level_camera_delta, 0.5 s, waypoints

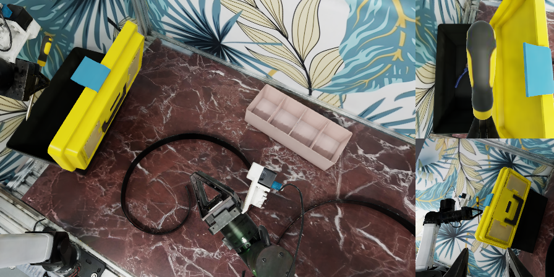R -20 477 139, -63 -19 76, 13 93 35, 41. L -329 425 321, 18 86 48, 95 -2 -31, 4. Camera 748, -1 91 42, 100 1 0

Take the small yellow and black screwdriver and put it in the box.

R500504499497500501501 L474567529482502509496
